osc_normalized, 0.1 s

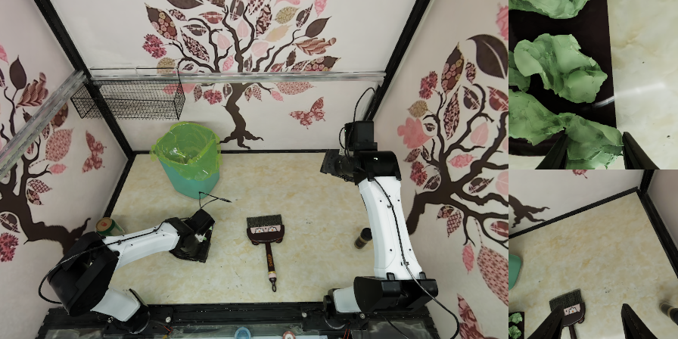R 349 -306 348, 65 0 -76, -25 -95 -21, 56. L 203 146 30, 11 -3 -99, -24 -97 1, 50. Camera -127 -53 901, 65 -1 -76, -2 -100 0

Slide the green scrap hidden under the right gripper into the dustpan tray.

[0.000, 0.000, 0.000, 0.000, 0.000, 0.000, -0.21, 0.038, 0.015, -0.007, 0.000, 0.000, 0.000, 0.07]
